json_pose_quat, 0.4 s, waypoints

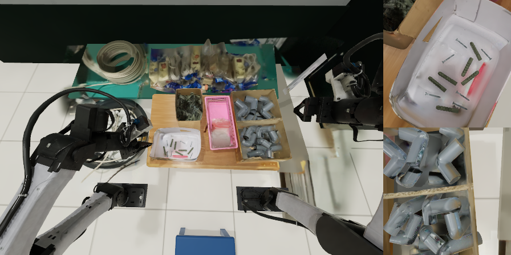R 275 -356 315, 47 1 -88, -1 -100 -1, 92. L 202 169 211, 27 -60 -76, -88 -46 5, 36. Camera 59 -1 724, 35 2 -94, 3 -100 -1
{"right": {"position": [0.275, -0.356, 0.315], "rotation": [0.006, -0.970, 0.005, -0.241], "gripper": 0.092}, "left": {"position": [0.202, 0.169, 0.211], "rotation": [0.201, 0.806, -0.477, 0.286], "gripper": 0.036}}

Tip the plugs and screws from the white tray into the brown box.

{"left": {"position": [0.169, 0.099, 0.146], "rotation": [0.288, 0.623, -0.667, 0.288], "gripper": 0.031}}
